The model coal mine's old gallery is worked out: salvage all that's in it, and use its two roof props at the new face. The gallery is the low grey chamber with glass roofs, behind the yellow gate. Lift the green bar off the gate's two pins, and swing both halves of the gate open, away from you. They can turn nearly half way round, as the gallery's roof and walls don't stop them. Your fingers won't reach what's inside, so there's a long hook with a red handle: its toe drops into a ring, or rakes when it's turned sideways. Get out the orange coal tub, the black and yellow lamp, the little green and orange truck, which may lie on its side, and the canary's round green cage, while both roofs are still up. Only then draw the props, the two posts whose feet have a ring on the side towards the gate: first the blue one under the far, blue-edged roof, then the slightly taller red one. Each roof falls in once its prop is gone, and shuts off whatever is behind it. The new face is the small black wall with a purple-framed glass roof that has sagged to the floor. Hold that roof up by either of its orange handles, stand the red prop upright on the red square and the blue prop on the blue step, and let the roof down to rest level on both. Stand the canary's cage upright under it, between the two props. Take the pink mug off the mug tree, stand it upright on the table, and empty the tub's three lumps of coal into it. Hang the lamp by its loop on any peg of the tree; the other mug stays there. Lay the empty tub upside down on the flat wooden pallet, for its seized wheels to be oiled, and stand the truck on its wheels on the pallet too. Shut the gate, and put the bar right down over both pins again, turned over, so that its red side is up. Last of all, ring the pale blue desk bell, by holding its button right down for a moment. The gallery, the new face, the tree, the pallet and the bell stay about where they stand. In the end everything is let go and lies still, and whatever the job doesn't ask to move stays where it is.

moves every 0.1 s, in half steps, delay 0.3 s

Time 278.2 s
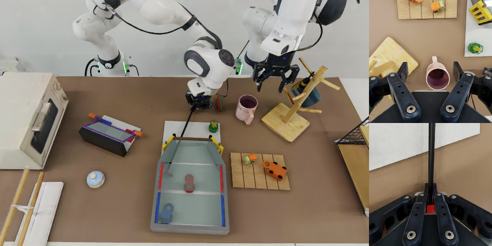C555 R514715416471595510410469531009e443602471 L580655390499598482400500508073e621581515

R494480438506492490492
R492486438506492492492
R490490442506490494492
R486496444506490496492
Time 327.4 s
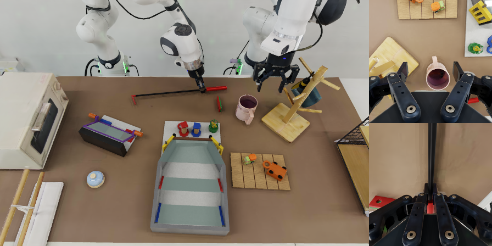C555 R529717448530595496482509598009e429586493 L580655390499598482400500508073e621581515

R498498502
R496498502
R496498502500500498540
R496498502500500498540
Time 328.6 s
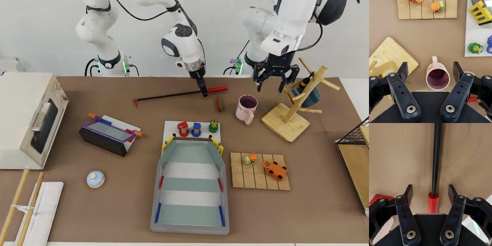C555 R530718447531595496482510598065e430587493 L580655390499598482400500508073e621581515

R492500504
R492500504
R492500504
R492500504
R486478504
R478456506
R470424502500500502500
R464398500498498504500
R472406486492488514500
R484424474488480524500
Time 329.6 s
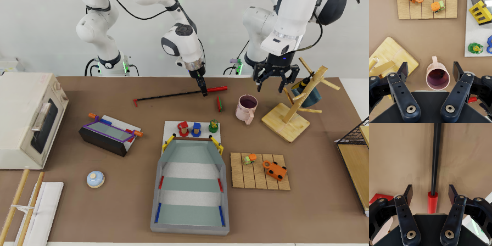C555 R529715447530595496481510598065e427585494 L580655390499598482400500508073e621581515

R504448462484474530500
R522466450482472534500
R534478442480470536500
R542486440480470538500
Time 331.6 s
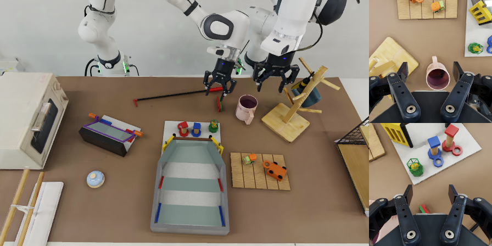C555 R536694412473577442412505548065e450599491 L580655390499598482400500508073e621581515

R514526480490480508500
R512524486492482508500
R512524486492482506500
R510526488492482506500
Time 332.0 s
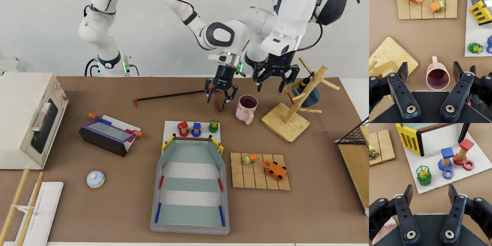C555 R538697406474569432407503538065e453601491 L580655390499598482400500508073e621581515

R510528490492484506500
R508528490492484504500
R510528492492486504500
R508524496494490502500
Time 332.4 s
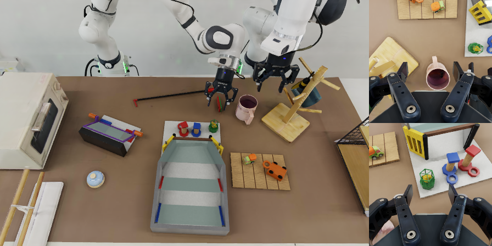C555 R539698403477565427405501531065e454602491 L580655390499598482400500508073e621581515

R508520500496492500500
R510516504
R510514504
R508514506
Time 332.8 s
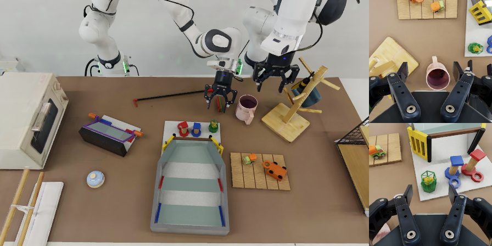C555 R539700401479562424404500527065e455603491 L580655390499598482400500508073e621581515

R508514506
R508514506
R508514506
R508514504
R506514504
R504510502
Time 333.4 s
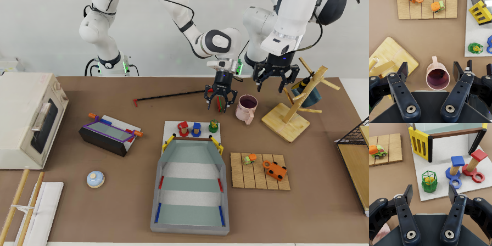C555 R539700401480561424403500526065e455603491 L580655390499598482400500508073e621581515

R502506500
R502504500
R502504500
R502504500
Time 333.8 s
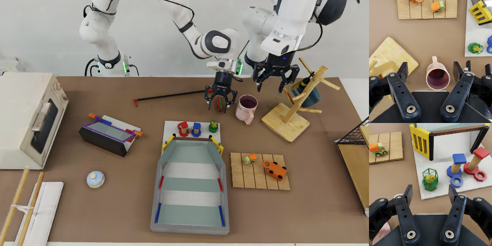C555 R539701402481561424403501525065e455603491 L580655390499598482400500508073e621581515

R502504502
R502504502
hold
hold
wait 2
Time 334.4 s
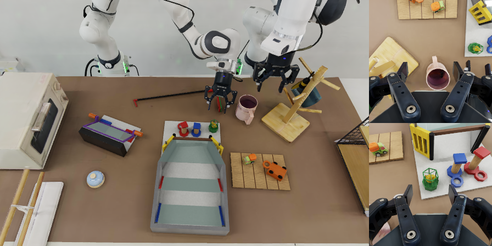C555 R540702402481561423403501525065e455603491 L580655390499598482400500508073e621581515

R498510488
R496516478
R492526466
R492532460
R494528466
R496524468
R500518470
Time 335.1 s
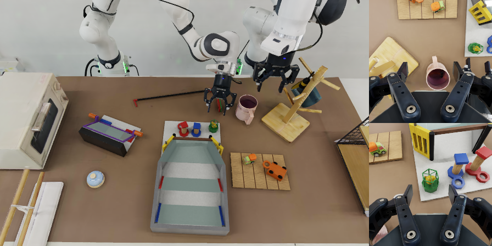C555 R538705399481561423403501524065e456604491 L580655390499598482400500508073e621581515

R502516472
R504510476
R506510478
R508508476
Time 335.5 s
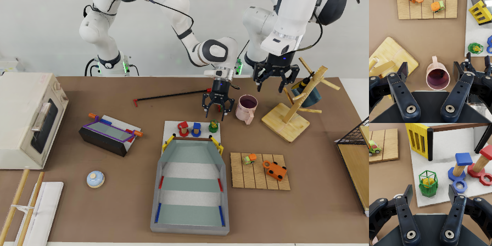C555 R537708395481561423403500524065e457606489 L580655390499598482400500508073e621581515

R508510476
R508510474
R508510474
R510506478
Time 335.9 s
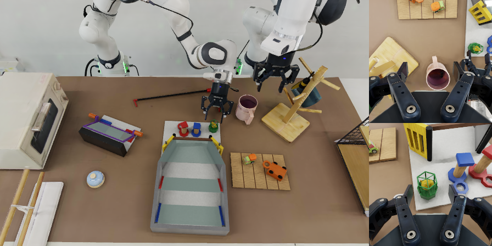C555 R536710394481561423403500524065e458607488 L580655390499598482400500508073e621581515

R510502482
R512500486
R512498488
R512498488
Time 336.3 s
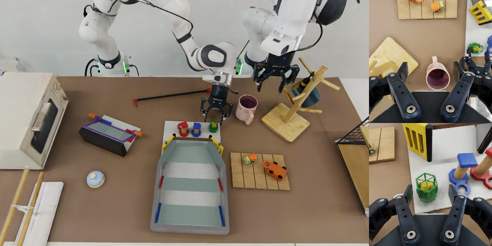C555 R536711392481561423403500524065e458607488 L580655390499598482400500508073e621581515

R510498488
R510498488
R510500490
R508500492
R508500492
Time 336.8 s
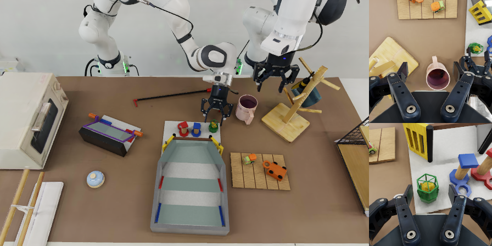C555 R536711391481561423403501524065e458608487 L580655390499598482400500508073e621581515

R506500494
R506500494
R506500494
R506500494
R506500494
R506502494
R504502496
R504502500
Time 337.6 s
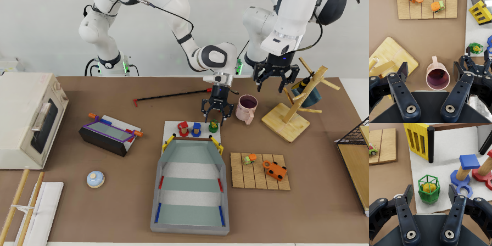C555 R536711391481561423403501524065e459608487 L580655390499598482400500508073e621581515

R502502502
R502502504
R502502504
R502500504
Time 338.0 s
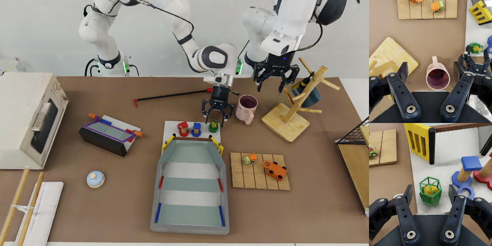C555 R537711390481561423403501525065e459609487 L580655390499598482400500508073e621581515

hold
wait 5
R498500500502500502460
R498500500502500502460
R498498500502500502460
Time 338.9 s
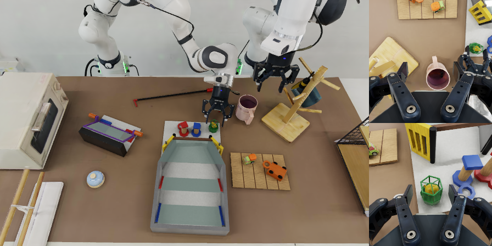C555 R537711390481561423403501525065e459609487 L580655390499598482400500508073e621581515

R498498502500500502460
R498498502500500502464
R498500502500500502464
R498500502500500502464
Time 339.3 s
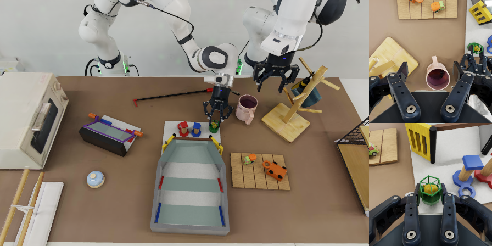C555 R537711390481562423403501525036e459609486 L580655390499598482400500508073e621581515

hold
hold
hold
hold
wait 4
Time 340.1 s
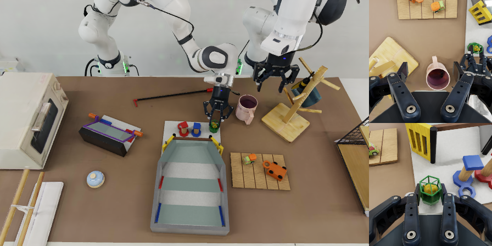C555 R537711390482562423403501524036e459609486 L580655390499598482400500508073e621581515

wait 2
R498484510
R500470518
R486456540
R472442558
R462446560
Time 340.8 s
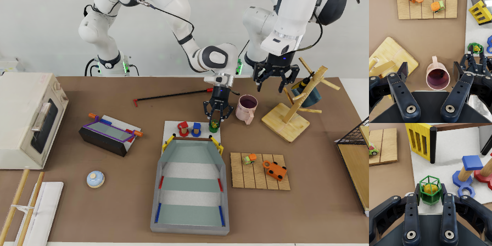C555 R537711391481561423403500524036e458608487 L580655390499598482400500508073e621581515

R434456560
R410466555
R396474549504504496490
R384480535502504496490
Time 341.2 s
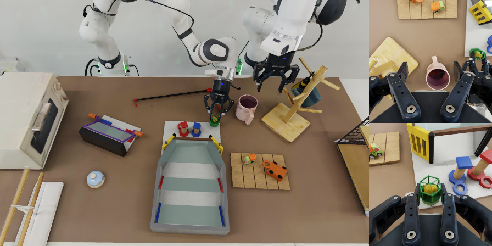C555 R536705397481560423403499524036e455604490 L580655390499598482400500508073e621581515

R380484521500504496490
R378486511500504494490
R380490507500502494490
R384492507502502492490
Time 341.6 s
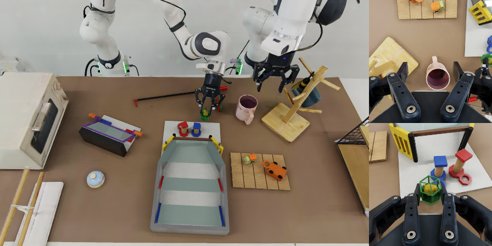C555 R523703401478561424403498526036e448597492 L580655390499598482400500508073e621581515

R386494507502500492490
R388494509502500490490
R388496509502500490490
R388496511504502490490
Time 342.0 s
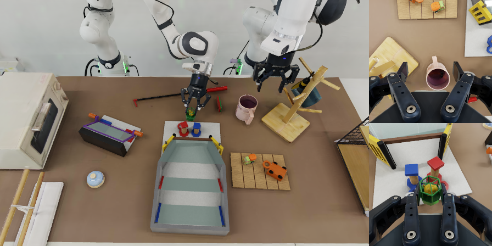C555 R507702400475560424404497529036e439591493 L580655390499598482400500508073e621581515

R388498513504502490490
R390498515504502490490
R390498515504502490490
R392500521504502488490
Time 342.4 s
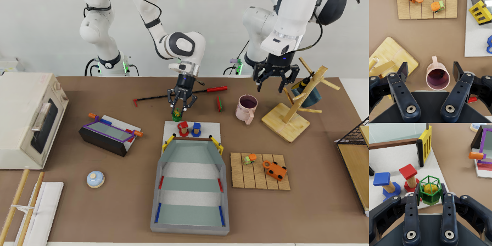C555 R492702399474559424405497531036e430587493 L580655390499598482400500508073e621581515

R392500525504502488490
R392500529504502488490
R392502533504502488490
R392502535504502488490
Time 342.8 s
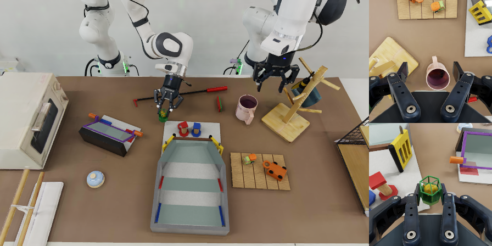C555 R475702399471559424406497533036e420583494 L580655390499598482400500508073e621581515

R394502535504502488490
R394502537504504488490
R394500537502504490490
R400500537502504490490
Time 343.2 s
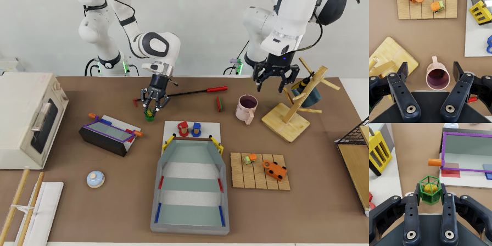C555 R462703400470559425406497535036e411581495 L580655390499598482400500508073e621581515

R422498531502502490490
R434496530500502490490
R444496528500502490490
R448496526500502490490
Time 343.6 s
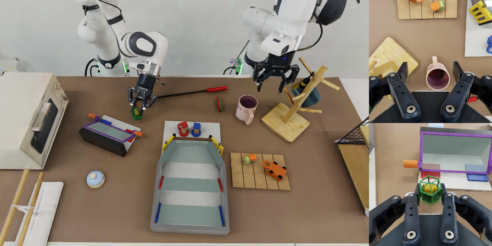C555 R449704403469560427407497537036e401580496 L580655390499598482400500508073e621581515

R452498524500502490490
R458496524500502490490
R464496522500500490490
R470496522500500490490
